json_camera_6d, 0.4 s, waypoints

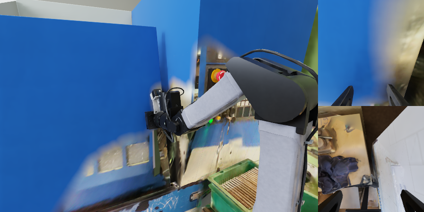R 646 227 -337, 47 81 35, 24 26 -94, 92. L -27 48 668, -38 -2 92, 92 -12 37, 54. Camera 450, 0 -96 -28
{"right": {"position": [0.646, 0.227, -0.337], "rotation": [0.849, -0.524, 0.072, 0.240, 0.260, -0.935], "gripper": 0.092}, "left": {"position": [-0.027, 0.048, 0.668], "rotation": [-0.102, -0.992, -0.068, 0.919, -0.120, 0.375], "gripper": 0.054}}

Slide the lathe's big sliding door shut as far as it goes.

{"right": {"position": [0.646, 0.227, -0.337], "rotation": [0.849, -0.524, 0.072, 0.241, 0.261, -0.935], "gripper": 0.092}, "left": {"position": [-0.029, 0.046, 0.680], "rotation": [-0.086, -0.993, -0.082, 0.929, -0.110, 0.352], "gripper": 0.054}}
